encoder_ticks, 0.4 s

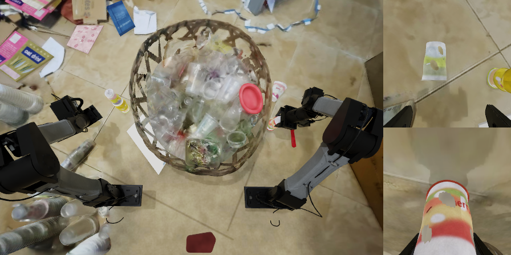R joints -23 129 71 -34 -15 75, 344 -411 101, 7 26 -96, -99 16 -2, 50. L joints 27 107 42 6 -3 -8, 335 490 163, 43 28 -86, 58 -81 3, 84. Camera 82 2 964, 25 1 -97, 1 -100 -1
1783,3521,2852,1666,1873,2905,50,2353,3266,2528,2111,2015,1953,84

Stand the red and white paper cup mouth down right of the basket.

1789,3534,2856,1663,1896,2923,49,2428,3451,2597,2200,2053,2059,83
